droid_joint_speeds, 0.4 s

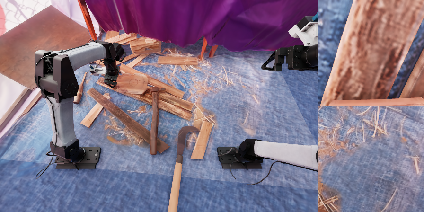R joints -12 76 98 -84 -6 -11, 275 -427 307, 47 1 -88, 0 -100 -1, 95. L joints -19 133 109 -68 -14 -107, 430 287 27, 4 25 -97, 100 -4 3, 78. Camera -34 1 616, 44 0 -90, 0 -100 0

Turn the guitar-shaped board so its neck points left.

[0.00, 0.00, 0.00, 0.00, 0.00, 0.00, 0.00, -0.02, 0.01, 0.02, -0.01, 0.04, 0.00, 0.00]
